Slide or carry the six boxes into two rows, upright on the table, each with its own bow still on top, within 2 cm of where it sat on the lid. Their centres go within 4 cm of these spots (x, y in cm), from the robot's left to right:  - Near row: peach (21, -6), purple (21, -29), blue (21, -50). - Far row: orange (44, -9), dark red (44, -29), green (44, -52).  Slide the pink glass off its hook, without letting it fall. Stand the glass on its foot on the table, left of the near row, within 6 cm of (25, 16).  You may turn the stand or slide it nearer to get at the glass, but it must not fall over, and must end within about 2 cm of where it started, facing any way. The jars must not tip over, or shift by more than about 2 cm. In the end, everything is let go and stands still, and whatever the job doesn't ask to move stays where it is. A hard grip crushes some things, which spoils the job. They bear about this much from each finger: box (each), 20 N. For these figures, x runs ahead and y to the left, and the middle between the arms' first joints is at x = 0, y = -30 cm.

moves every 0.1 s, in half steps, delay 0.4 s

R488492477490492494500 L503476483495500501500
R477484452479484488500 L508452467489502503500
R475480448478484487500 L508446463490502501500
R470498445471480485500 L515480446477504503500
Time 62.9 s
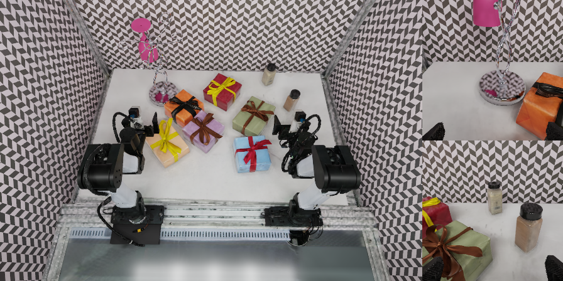C563 R579716390493510599600506507094 L430717394506513599600498494094

R466540447456480484500 L520534435460504504500
R463548445452478483500 L522552423452506507500
R458528445456476481500 L526552413451506508500
R452520444457474482500 L528564410446504510500
R454522448459476483500 L527566419446504510500
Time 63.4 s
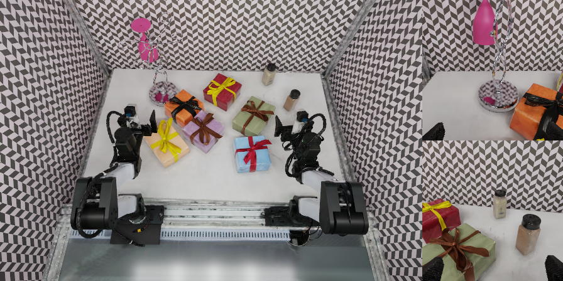C563 R576707382488514598599500512094 L432705388508512599600498493094

R454528445456474481500 L520556435445502511500
R454528445452472479500 L512540449443500510500
R456522449451470476500 L513536454440502511500
R460518451452468474500 L514530453441502509500
R465522454452468474500 L518534450441504509500
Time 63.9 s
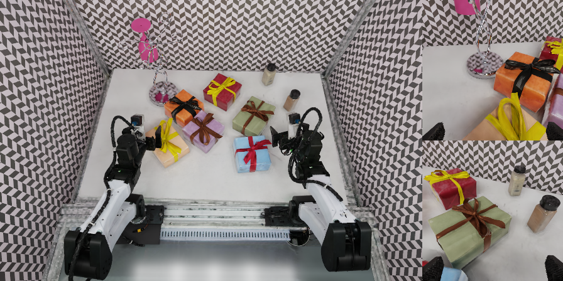C563 R569708373479535591597493525094 L439708372513533594599499486094

R465524454452466474500 L519534448443504510500
R463524453452466474500 L521530449443504510500
R461520452454464475500 L521524449445502511500
R462516454456466476500 L509516461460500509500
R465516456456468476500 L498510471475498506500
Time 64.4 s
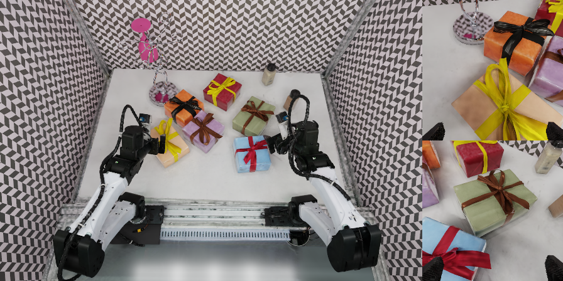C563 R562709366471561574589489543094 L444711365515562577598499482094

R469518458459470476500 L489506479488496505500
R474514461462474478500 L493498489496496502500
R482512464469478482500 L495492497
R491506472478484487500 L496490500
R494504475481486489500 L497490501
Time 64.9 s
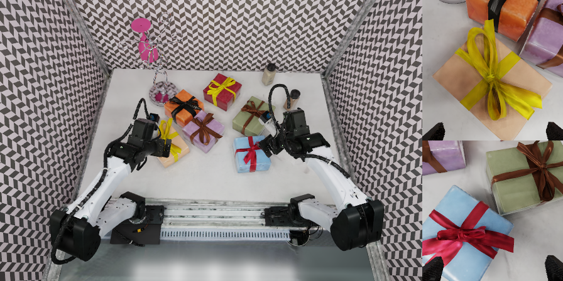C563 R553713361469582548577492564094 L448716359513581557598499479094

R490502478483486490500 L499492502
R485502482483486490500 L500494500
R483502481481486489500
R486502480481486489500
R491500483486490492500
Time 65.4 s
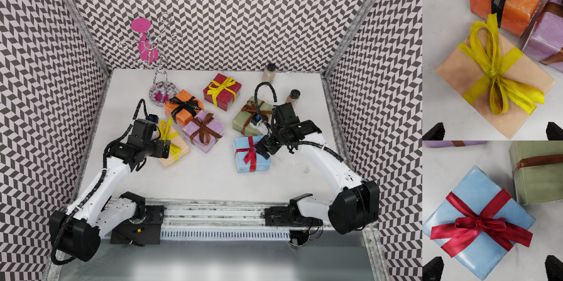C563 R550715357473591530568496573094 L447716358512582556598499480094

R497498485491494495500
R501496487495496497500
R502494489497496498500
R501494491
R500494493
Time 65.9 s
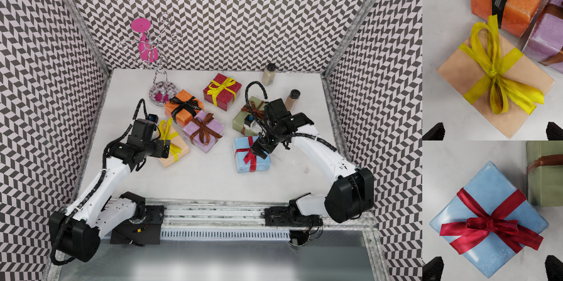C563 R547716356476595520563500578094 L447715358512582556598500481094

R499494495
R498496496
R498498496
hold
hold
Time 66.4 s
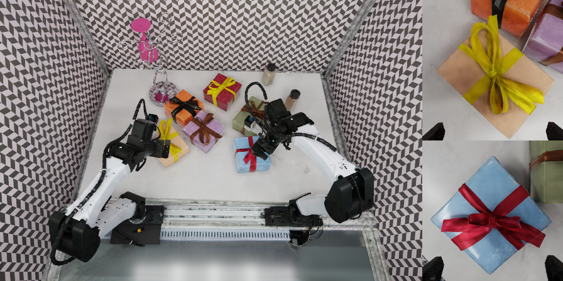C563 R548716355476595519562500578094 L447715358512582556598499481094

hold
hold
R478510517502502501494 L505516526
R456518535504502505494 L511530553
R444524548506504506500 L514540571
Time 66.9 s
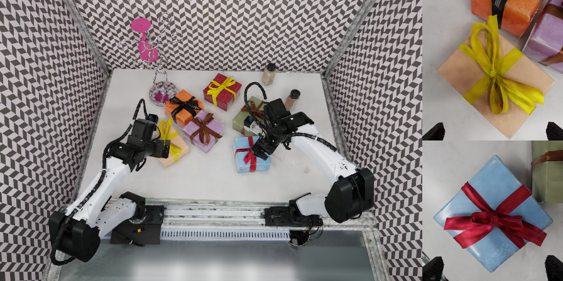C563 R547715355477596518562500579094 L447715358512582556598499481094

R437526560508508510495 L517546582
R435522566510510511495 L517540585506502497500
R434520568512510512500 L519530586509504496500
R433524570512510512494 L515536569509504496500
R433530567512510512494 L513542552510504494500
R440530562513510510500 L508540533510504494500
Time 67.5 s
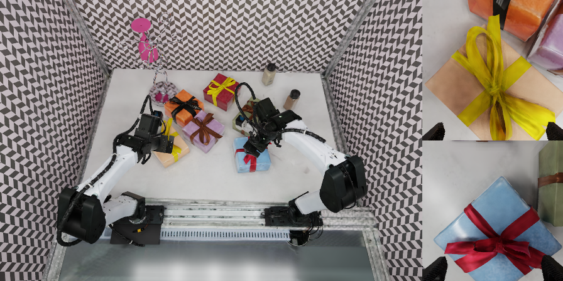C563 R539720359475595517560502580086 L448723366509584553598501482094

R458546547511508509500 L501548505506504497500
R474560536509508508500 L495552481
R487576525509508505500 L492550467
R495596513503506502500 L491544460
R518570492 L492530470
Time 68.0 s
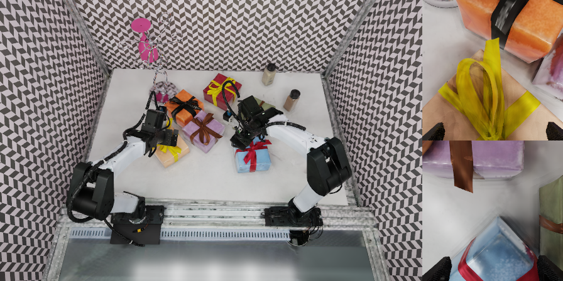C563 R527727369472594521562501579079 L451730377510582556598500481094

R541538478505504503500 L493530473
R561516459 L488530453492502502500
R575512444 L485530431490502501500
R566512451 L481530410489502503500
R551510461 L483532404487502502500
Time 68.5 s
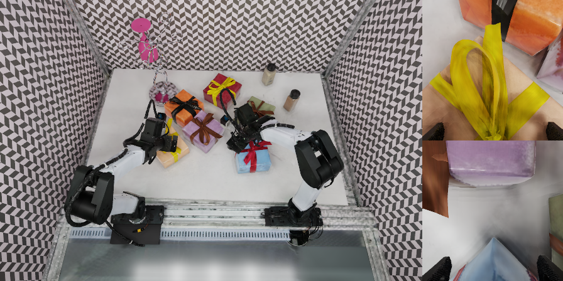C563 R526739371470592525563500578079 L450735374512579560598500481094

R530508473 L481532405486500504500
R520508482 L478532408486498504500
R513508487 L476532407486498504500
R512508488 L473534408485498505500
R512508488 L473536405485498505500
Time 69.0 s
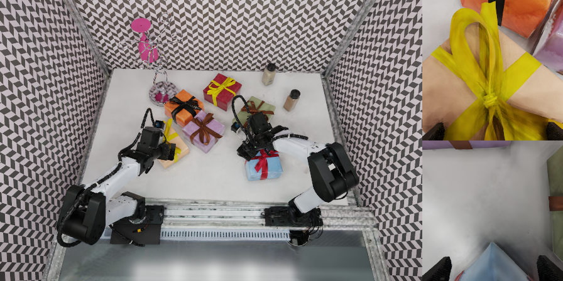C563 R536739364470592526564499577079 L449735364514578561598499479094

R512508488 L473538405484496507500
R509508489 L475540427483496509500
R505506491 L477540452483494509500
R503506495 L480530486482494510500
R502504497 L488514509486496508500
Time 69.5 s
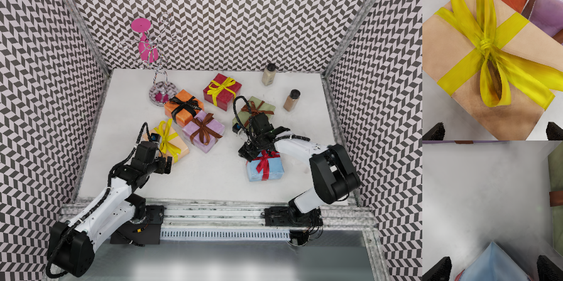C563 R537740363470592526563499577079 L447734350516577562598497478094

R501504498 L494500522490498506500
L500490523
L508482526
L509484524
L507486523
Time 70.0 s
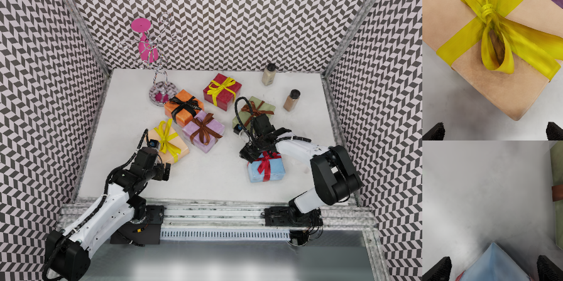C563 R538740362470592525564500577079 L445736345512582557598499480094

L506488522
L507488520
L507488520
L507488520
L506490517
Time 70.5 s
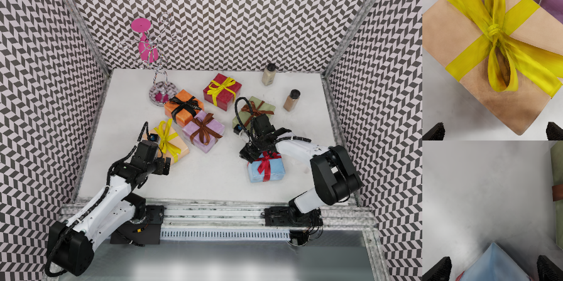C563 R538740362470592525564500577079 L445733349511582556598500481094

L505494512
L503498506
L501500505
L502500504
L502500504
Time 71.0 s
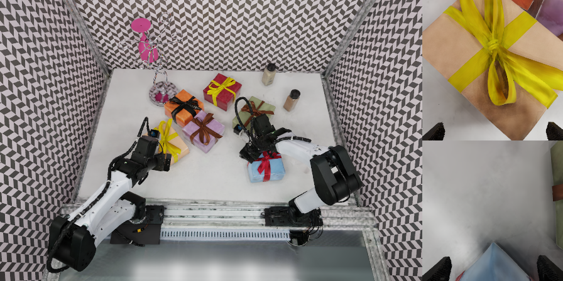C563 R538740362470592525564500577079 L446731352511582557598500481094

hold
hold
hold
hold
hold
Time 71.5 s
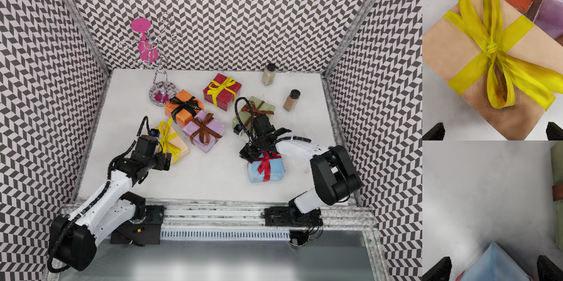C563 R538740362470592525564500577079 L446731352512581557598500480094

R495492504 L498472499
R488484509 L498442499
R483478513 L498424499
R484436516 L496428523492500502500
R485396517 L492448542480502507500
R490378524 L489478561474504508500
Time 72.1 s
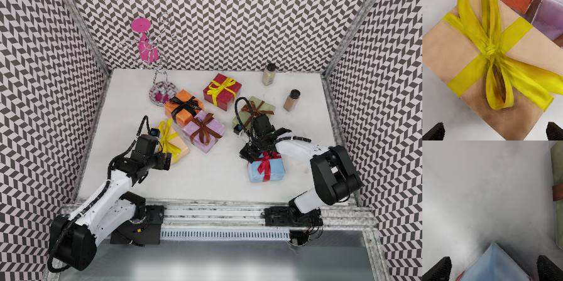C563 R538740362470592525564500577079 L446729353512581557598500480094

R496380526503500502500 L495502567472508509500
R506394522 L497516563474512505500
R520428537498496496488 L501508538483510501500
R532456556496492495488 L504502514490508501500
R535478567494490494493 L505502491496508500500
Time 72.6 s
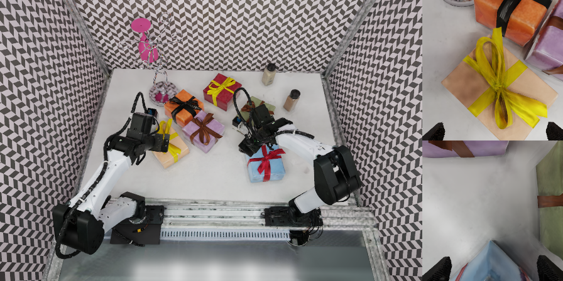C563 R536729365470592524564501577079 L446714365510583554598500481094

R533486573494488494490 L504500489496506500500
R528478575498484496490 L504500489
R525474573501484498495 L502500489
R514476550503486499500 L501500491
R512478539501488498491 L501498494
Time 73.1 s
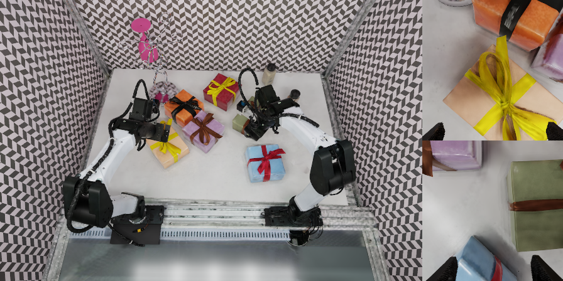C563 R542720376473594521564501576065 L445716372511587547598500478094

R508478533500488500490 L500498496
R509478540502490501494
R510482534502492501500
R507482527502494501500
R502482524502494501500
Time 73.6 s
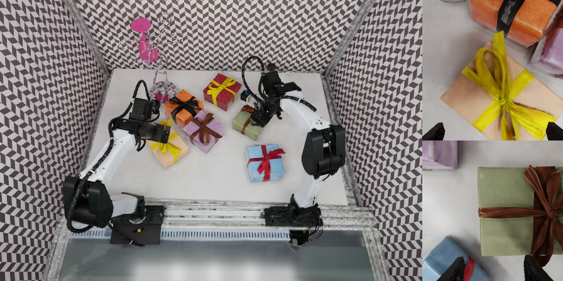C563 R547719387475595517560501580052 L446716371512588545597499476094

R502480524503494502500
R502482524503496502500
R503482523
R503482523
R499482518
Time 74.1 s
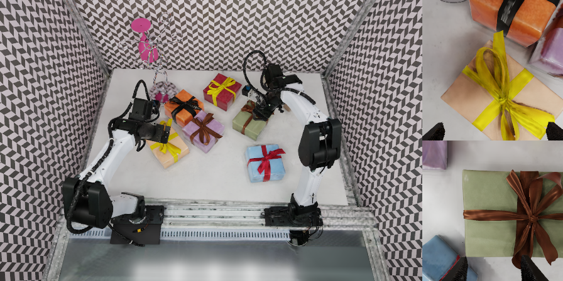C563 R549719393476596515558501581049 L446716371512588545597499476094

R497482512
R495484509
R494482510503496502500
R494482510505496503500
R494482510505496503500
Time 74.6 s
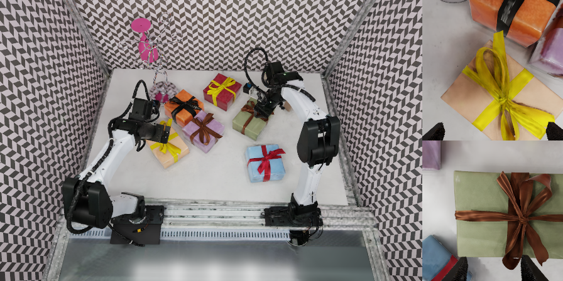C563 R551719395477596515558502582049 L446716371512588546597499476094

R495486509
R497490505
R498494503
hold
hold
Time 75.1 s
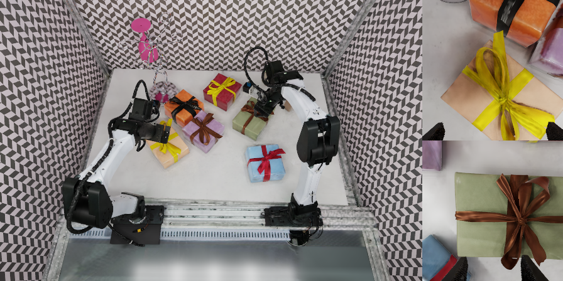C563 R550717396476596515557501582049 L446716371512588546597499476094

hold
R480508514500502500504 L507512527
R460518528 L511522555
R442526540 L517532582500498500500
R448526530 L515520574
R445526530500504500506 L517514577507498500500
R447522534501506498506 L518512583508498498500
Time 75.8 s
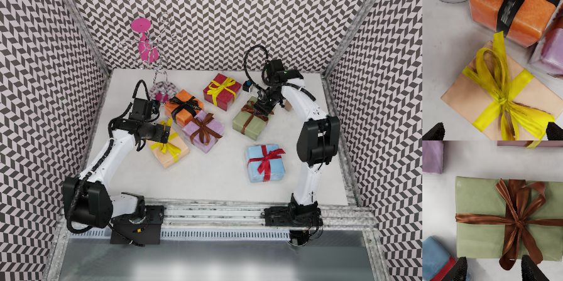C563 R549717398475595516556501583051 L446717372512589545597499476094

R440524546504508498500 L520520596507496500500
R450522533502506497500 L515520576504496500500
R449532531500506496505 L510534557
R446536536500508496505 L507546544505496499500
R446538540502508497500 L505556538
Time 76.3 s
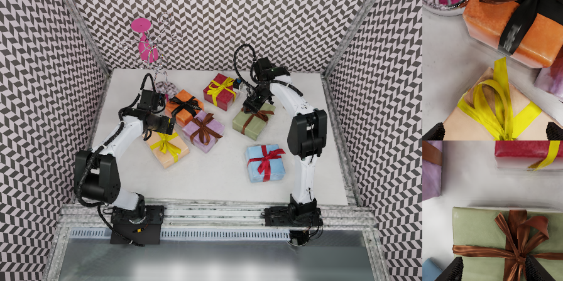C563 R539721404474595515556502583057 L449723385511589544597499477094

R458558524500506496500 L503578527
R476572509499506495500 L499594513
R490560508500506496500 L498580508
R495572509502506497500 L496550484
R496588507502504497500 L495520462
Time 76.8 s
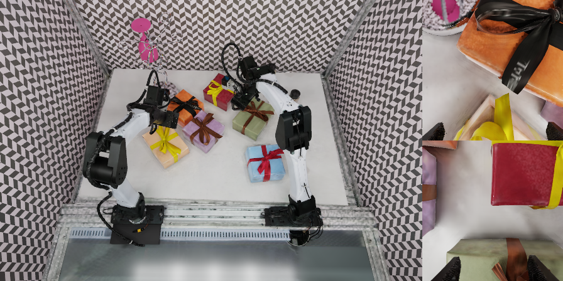C563 R529727412474595516557502582062 L451730394511588546597499477094

R503572495502498497500 L489506436
R508548491505492496500 L485504419
R510526487503490495500 L489506436
R516516472499488495500 L494506448
R521512464494486494500 L494508455
